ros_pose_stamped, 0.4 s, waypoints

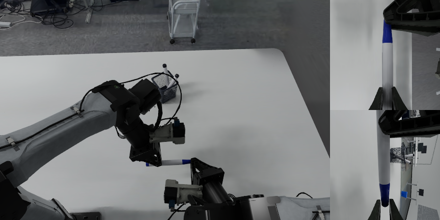R 139 -71 136, 84 29 -46, 48 0 88, 14. L 148 31 139, -42 -43 -80, -88 -1 47, 14. Camera -2 16 698, 49 -2 -87, -4 -100 0
right_pose: {position: {x: 0.1388, y: -0.0714, z: 0.1363}, orientation: {x: 0.552, y: 0.653, z: 0.445, w: 0.266}}
right_gripper: {position: 0.0143}
left_pose: {position: {x: 0.1484, y: 0.0305, z: 0.1390}, orientation: {x: 0.710, y: -0.629, z: -0.015, w: 0.316}}
left_gripper: {position: 0.0136}

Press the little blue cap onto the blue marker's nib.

right_pose: {position: {x: 0.1399, y: -0.0719, z: 0.1369}, orientation: {x: 0.552, y: 0.650, z: 0.447, w: 0.271}}
right_gripper: {position: 0.0296}
left_pose: {position: {x: 0.1507, y: 0.0334, z: 0.1383}, orientation: {x: 0.715, y: -0.627, z: -0.016, w: 0.308}}
left_gripper: {position: 0.0000}
